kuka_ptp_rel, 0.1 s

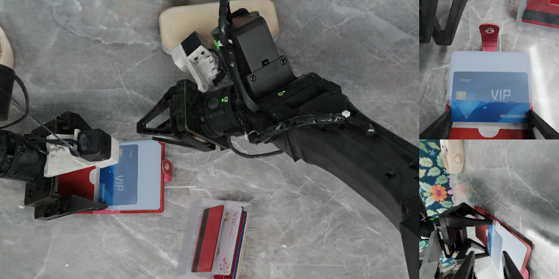R joints 28 133 96 -14 -46 46, 429 58 60, 3 84 -54, 0 -54 -84, 33. L joints -7 123 79 -39 45 83, 384 141 17, -2 -71 -71, -100 3 -1, 85. Camera 156 1 752, 34 -2 -94, -6 -100 0

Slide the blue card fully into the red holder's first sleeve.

R: PTP_REL {A1 -0.05, A2 0.14, A3 -0.08, A4 0.06, A5 -0.03, A6 -0.06}
R: GRIP(31.9)
L: PTP_REL {A1 -0.06, A2 0.08, A3 0.19, A4 -0.24, A5 -0.11, A6 0.20}
L: GRIP(79.7)
